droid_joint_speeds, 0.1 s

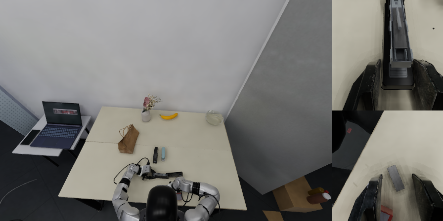R joints -62 -50 75 -26 22 35 50, 164 -18 12, -24 46 -86, 88 47 0, 28. L joints -41 38 -32 38 -19 -13 -75, 282 72 9, -2 -86 -50, -100 1 1, 32. Camera -59 -4 1057, 68 2 -74, 5 -100 2

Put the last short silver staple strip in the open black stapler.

[0.01, -0.05, 0.00, -0.01, 0.00, -0.04, 0.00, 0.71, 0.00, 0.00, 0.00, 0.00, 0.00, 0.00, 0.00, 1.00]
